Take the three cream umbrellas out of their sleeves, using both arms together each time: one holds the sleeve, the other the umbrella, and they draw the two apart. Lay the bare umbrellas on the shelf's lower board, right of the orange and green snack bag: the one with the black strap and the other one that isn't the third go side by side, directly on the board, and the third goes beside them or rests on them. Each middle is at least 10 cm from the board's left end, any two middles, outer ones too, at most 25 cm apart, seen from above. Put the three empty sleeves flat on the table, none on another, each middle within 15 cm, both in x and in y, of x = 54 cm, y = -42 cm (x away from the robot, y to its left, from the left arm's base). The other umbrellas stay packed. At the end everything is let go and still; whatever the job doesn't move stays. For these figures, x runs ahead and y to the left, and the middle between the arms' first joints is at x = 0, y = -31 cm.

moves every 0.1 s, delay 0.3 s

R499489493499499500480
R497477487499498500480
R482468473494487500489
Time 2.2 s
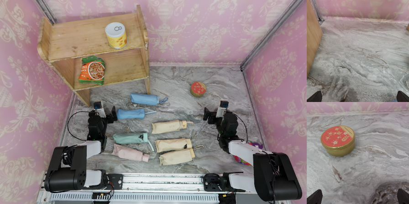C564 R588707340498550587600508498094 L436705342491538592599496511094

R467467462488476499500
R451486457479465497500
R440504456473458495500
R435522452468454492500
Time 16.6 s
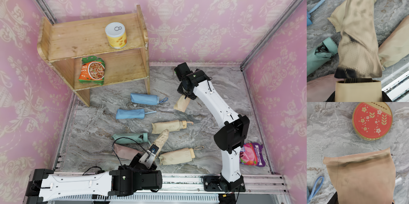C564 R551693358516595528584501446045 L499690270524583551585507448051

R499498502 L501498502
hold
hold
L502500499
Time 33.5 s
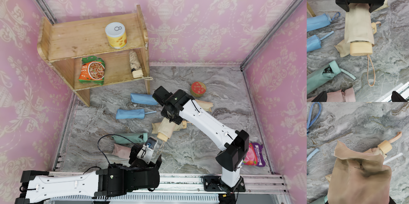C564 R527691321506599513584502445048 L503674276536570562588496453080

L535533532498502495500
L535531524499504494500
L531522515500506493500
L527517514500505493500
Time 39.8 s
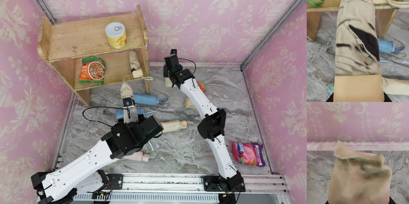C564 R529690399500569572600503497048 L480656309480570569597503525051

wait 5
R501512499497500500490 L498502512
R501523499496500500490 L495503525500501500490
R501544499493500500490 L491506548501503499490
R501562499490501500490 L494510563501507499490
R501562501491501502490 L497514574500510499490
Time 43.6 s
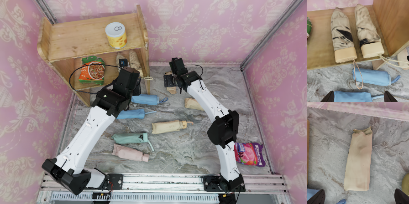C564 R530689375485586549597503523086 L477648345493567574599499510062

R473521416488440490500 L488495489499495502500
R474520419491440491500 L489493491500495502500
R475517422494440491500 L490492491501496501500
R477516423497440491500 L492491493502497501500
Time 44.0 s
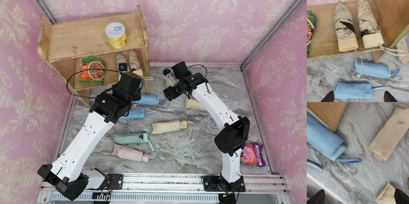C564 R526695350477595520573503568086 L476649342491569572599501512062

R479516423498440491500 L495490495502498500500
R483511435500449493500 L497492496
R486507449501458494500 L500495498
R492499471502473498500 L501499500
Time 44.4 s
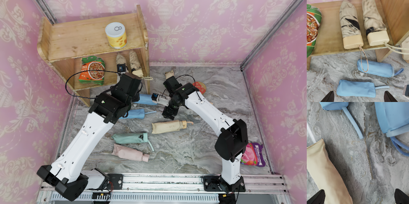C564 R520704326484599499525505597086 L474648340487569572599502515062

R495494487503484500500
R498491495502491501500
R497490497502494501500
R497490497502496501500
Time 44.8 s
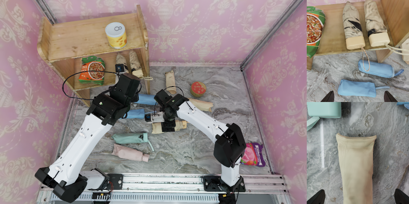C564 R518708313491599493493506600087 L474647339487568572599502516062

R497490497502497501500
R497491497501497501500
R497493497
R496496497
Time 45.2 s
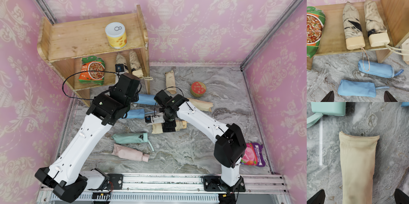C564 R518708314491599494490505599087 L474647339487568572599502516062

R496497499
R497498501
R498499501
hold
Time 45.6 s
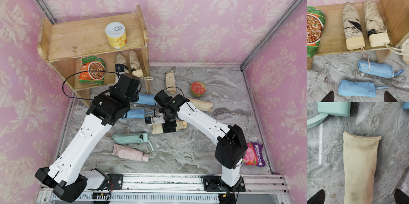C564 R518706312491599494488505599087 L474647339487568572599502516062

hold
R500510501500502501500
R500520502500504501500
R499534501500505501500
R497544500500505501500
R494543501500504501500
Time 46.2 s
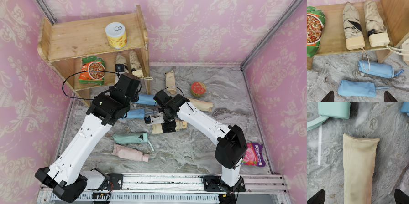C564 R517707313490599495488504599087 L474647339487568572599502516062

R491540502501503501500
R491539501
R493541499
R497534498498502498460
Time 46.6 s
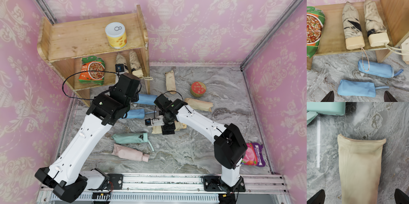C564 R517715313489599496490503600087 L474647339487568572599502516062

R500526498497502498460
R502520497498502498460
R503518496497502498477
R503518496497502498486
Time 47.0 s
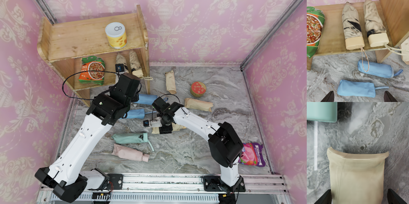C564 R514721313488599497491502600048 L474647339487568572599501516062

R504518496497502498489
R504517496497501498489
R504516496497501498490
R504516496497501498490
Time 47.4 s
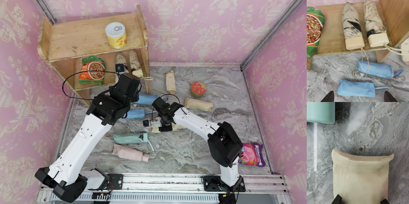C564 R514721314487599498491501600037 L474647339487568572599501516062

R507499496497501498490
R510483497497501498490
R513455497497500498490
R514428498
R514413501496512500490
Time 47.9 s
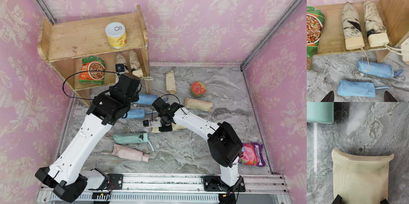C564 R514721314487599498492501600036 L474647340487568572599501516062

R516409504494523502490
R520432499489537503490
R522456494484546503490
R520474492482552505490 L503504488500503497520
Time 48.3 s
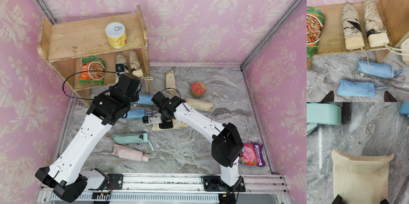C564 R514705315488599495499505600036 L474647340487568572599501516062

R515478494483554508490 L506508477500507494520
R512477497486555511490 L510516454500514489510
R507474502489556514490 L514516437501519484500
R503472506493557517490 L519514428501522481500
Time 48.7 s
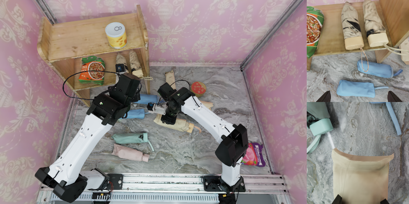C564 R519699315482597486543521588036 L474649338489569572599500514081

R501473509495557519490 L522513429500524479500
R500473511498557521490 L525518431498524479500
R499473515500557522490 L525524431495524480500
R497471519503558523490 L525526429493524480500
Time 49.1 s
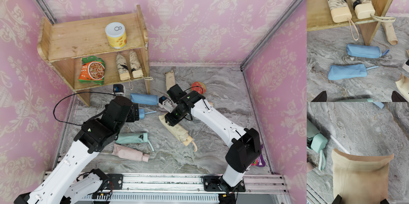C564 R523698314468594489580533550036 L477654316515569571599485494081

R497470522506558523490 L524524428491524480500
R498470525510559523490 L528531434491521482500
R498469526512559522490 L533538441490519484500
R497468526514551520490 L533539462492511489500
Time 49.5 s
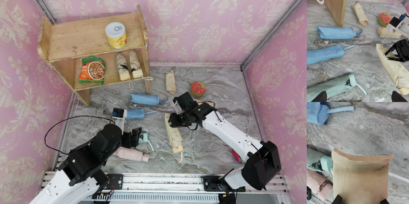C564 R526698314455589508589545500036 L483661293545566560589466470081

R497466527515544518490 L529535482494504493500
R498466526514530515490 L518516497498498494500
R498467523512519512490 L510504504500496494500
R498468520511511510490 L504498505501496495500
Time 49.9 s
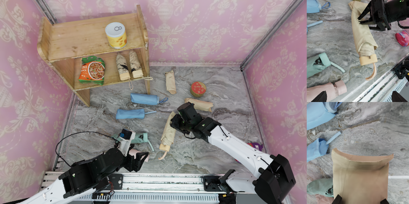C564 R527698316457584535575554462036 L492674276563565543577455456081

R497469516510507508490 L501500504501497497500
R497471514510505507490 L499503502500497499500
R497471513510504507490 L499505501
R496474511509502506490 L499504500
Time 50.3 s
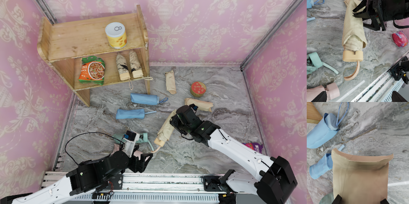C564 R527697319460581542567558454036 L495674277564562544576451457081

R496481509507501505490 L499503500
R497490506504500502490
R499496503
R499498502
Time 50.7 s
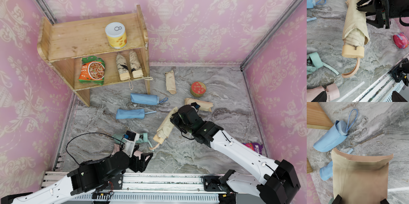C564 R527691321457575550563565456036 L495675277563563545577451459081

R499498501
hold
hold
hold
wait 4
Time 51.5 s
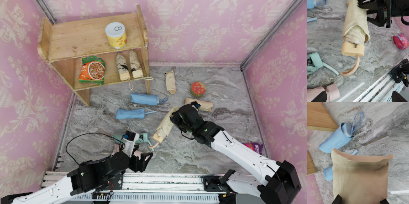C564 R526689322457574551562566457036 L495675277564562546577451459081

hold
R501502499
L503503507501502501500
R501502499 L507506514502503503500
L516512527505505505500
L523516535507508507500
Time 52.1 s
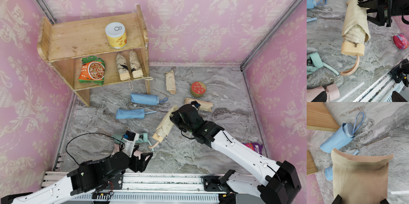C564 R526689322456574551562566458036 L495675277564562545577451459081

R500502499 L529521533507509506500
L532520527507509503500
R500502499 L530516517506508499500
L525511513506505496500
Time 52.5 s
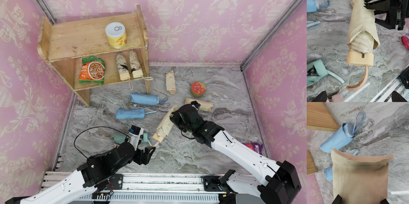C564 R526689322456574551562566458036 L499682287558567546581460458081

L521507511505503495500
L519507509504503496500
L513503507503502497500
L509499505503502497500
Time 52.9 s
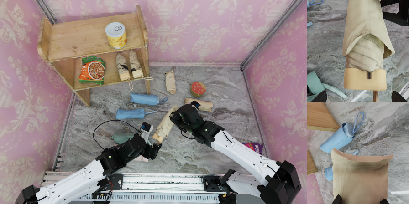C564 R526689322456574551562566458036 L506691291559567545580462453081

L506496502502502498500
L504497501
L503499500
L503499500
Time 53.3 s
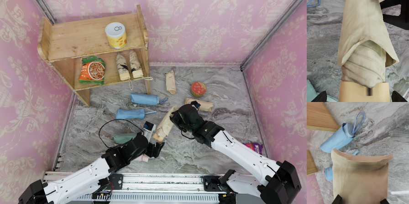C564 R526689322456574551562566458036 L509692292560565546579461452081

L503499500
L502499501
L502498501
L501497501
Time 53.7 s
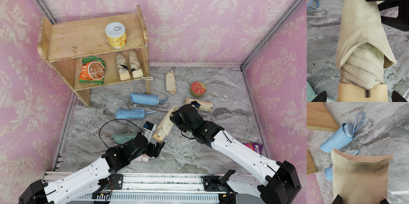C564 R526689322456574551562566458036 L509692292560565546578462451081

L501497501
L501497501
L501497501
L501497501
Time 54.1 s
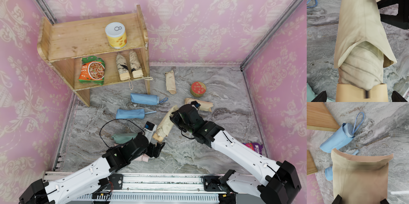C564 R526689322456574551562566458036 L510692292561565545578462450081

L501497501
L501498501
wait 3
L500500500500499500460
L500500500500500500460
L500500500500500500474
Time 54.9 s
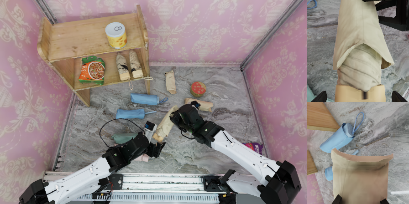C564 R526689322456574551562566458036 L510691292561565545578462450081

L499500500500499500486
L499500500500500500486
L499500500500499500486
R505502506 L496500497
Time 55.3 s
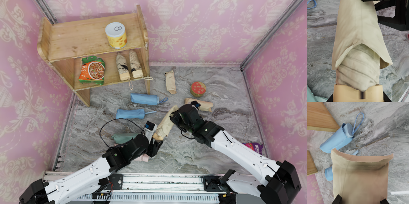C564 R526689322457574551562566458036 L510691292561565545577462450050

R510503513 L494500493
R517504525 L489501486
R525505537 L484501480
R529504544502501498490 L481501476500499500490
R528499547505501497490 L480499477
R528496549508503496490 L481497477500499499490
